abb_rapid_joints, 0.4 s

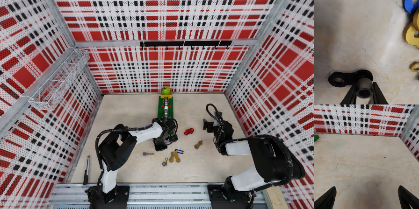R joints 1 93 21 52 6 -3, 394 -314 99, 94 -8 -34, -6 -100 7, 93. L joints -47 115 77 -54 0 28, 242 45 26, -2 2 -100, -96 -26 2, 23. Camera -50 52 806, 64 0 -77, -1 -100 -1
T_ROB_R: MoveAbsJ [1.4,93.4,21.1,52.2,6.0,-2.8], vmax, fine, tool0;
T_ROB_R: g_MoveTo 93.2;
T_ROB_L: MoveAbsJ [-46.8,114.7,77.0,-53.6,-0.1,27.7], vmax, fine, tool0;
T_ROB_L: g_MoveTo 22.5;

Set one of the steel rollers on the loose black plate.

T_ROB_L: MoveAbsJ [-46.4,114.2,77.0,-52.9,-0.2,28.3], vmax, fine, tool0;
T_ROB_L: g_MoveTo 7.0;
